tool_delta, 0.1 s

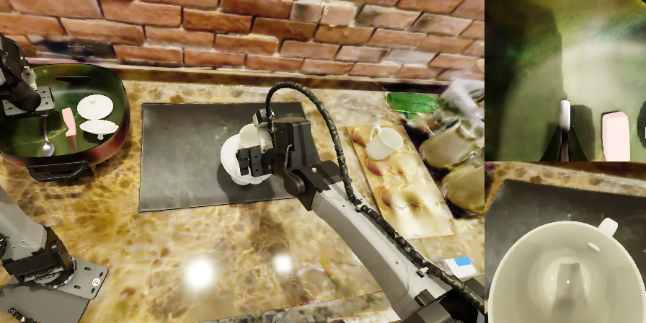R 130 530 350, -25 71 66, 93 0 36, 93. L -454 628 476, -13 94 32, 92 0 38, 8. Camera 710, 15 85 51, 98 -18 0

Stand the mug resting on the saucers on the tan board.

R509502511500504500501 L500500500500500500492
